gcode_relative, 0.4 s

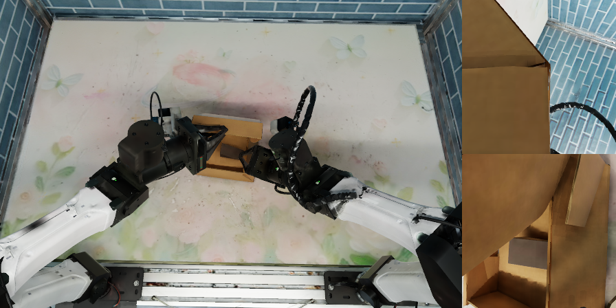R 283 -37 68, 47 55 -69, -4 -77 -63, 46. L 294 31 200, 56 -77 -30, 42 -5 91, 2. Camera 0 9 839, 36 0 -93, 2 -100 0

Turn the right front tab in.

T1 G91 G1 X1.9 Y5.7 Z-6.6 A-1.8 B-0.6 C-0.5 S47.6
T2 G91 G1 X-0.5 Y0.0 Z-0.1 A0.3 B-0.3 C-0.3 S0.0
